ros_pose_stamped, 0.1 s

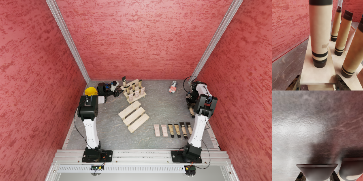R 388 -457 18, -30 0 -95, 0 -100 0, 35. L 525 179 118, 54 -81 -20, -83 -55 -1, 51. Camera -120 50 894, 63 -1 -78, 0 -100 1
right_pose: {position: {x: 0.3879, y: -0.4574, z: 0.0183}, orientation: {x: 0.988, y: 0.000, z: -0.153, w: 0.002}}
right_gripper: {position: 0.0347}
left_pose: {position: {x: 0.5253, y: 0.1794, z: 0.1182}, orientation: {x: 0.683, y: -0.368, z: 0.557, w: 0.296}}
left_gripper: {position: 0.0513}

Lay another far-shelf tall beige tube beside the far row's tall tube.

right_pose: {position: {x: 0.3839, y: -0.4555, z: 0.0171}, orientation: {x: 0.987, y: -0.002, z: -0.162, w: -0.003}}
right_gripper: {position: 0.0250}
left_pose: {position: {x: 0.5255, y: 0.1793, z: 0.1183}, orientation: {x: 0.683, y: -0.368, z: 0.557, w: 0.297}}
left_gripper: {position: 0.0433}
